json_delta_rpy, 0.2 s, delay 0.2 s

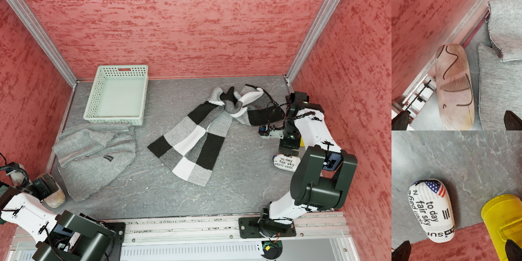R 287 -423 112, 3 -24 -97, 94 -33 12, 94. L 141 498 113, 45 34 -83, 57 -82 -2, 94. Camera -83 -43 868, 51 -2 -86, -4 -100 0

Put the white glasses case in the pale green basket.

{"right": {"position": {"x": 0.3, "y": 0.2, "z": -0.4}}, "left": {"position": {"x": 0.4, "y": -0.1, "z": -0.1}, "rotation": {"roll": 0.0, "pitch": 0.2, "yaw": -0.1}}}
